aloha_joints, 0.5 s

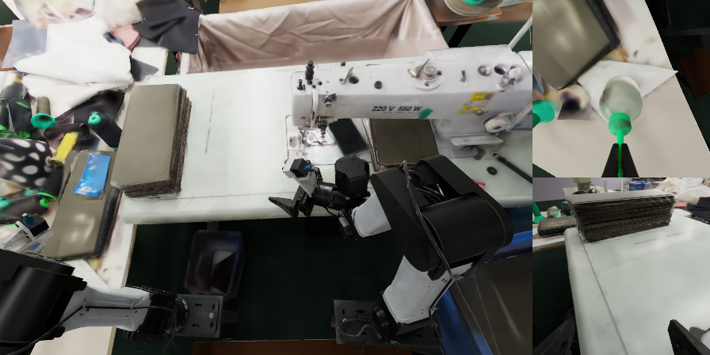R joints 17 107 23 59 -49 -18, 296 -4 61, 35 90 -28, 93 -36 -2, 86. L joints 79 91 74 -72 0 108, 56 505 129, 0 1 -100, -50 -87 -1, 4. Camera -1 -27 693, 45 8 -89, 4 -100 -7
[1.373, 1.594, 1.299, -1.262, 0.004, 1.888, 0.04, 0.302, 1.861, 0.397, 1.030, -0.853, -0.320, 0.91]

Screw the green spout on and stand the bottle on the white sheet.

[1.379, 1.607, 1.280, -1.245, -0.002, 1.902, 0.00, 0.302, 1.861, 0.397, 1.030, -0.853, -0.320, 0.92]
